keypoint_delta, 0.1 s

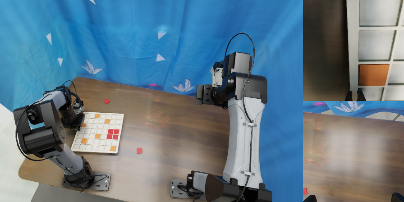R 225 532 361, -4 89 46, 100 7 -5, 86. L -348 810 358, 2 99 -11, 100 -3 -5, 7. Camera 836, 2 84 55, 100 -2 0

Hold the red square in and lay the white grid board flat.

R444488492459467501436514502 L526470517546489522561497522
